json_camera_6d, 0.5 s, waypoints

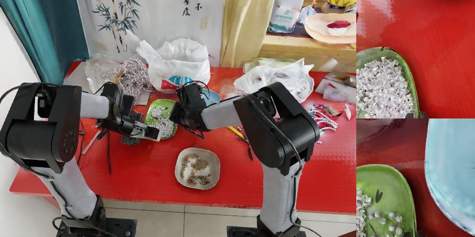R 3 -10 855, -29 -5 96, 88 38 28, 7. L -92 61 798, 66 34 67, -28 94 -20, 7. Camera 699, 0 -60 -80
{"right": {"position": [0.003, -0.010, 0.855], "rotation": [0.380, -0.922, 0.067, 0.879, 0.383, 0.283], "gripper": 0.007}, "left": {"position": [-0.092, 0.061, 0.798], "rotation": [0.694, 0.053, -0.718, -0.283, 0.937, -0.204], "gripper": 0.007}}

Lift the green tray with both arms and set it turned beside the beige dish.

{"right": {"position": [-0.004, -0.026, 0.821], "rotation": [0.256, -0.961, 0.104, 0.890, 0.277, 0.363], "gripper": 0.000}, "left": {"position": [-0.086, 0.053, 0.757], "rotation": [0.764, -0.035, -0.645, -0.144, 0.964, -0.223], "gripper": 0.000}}
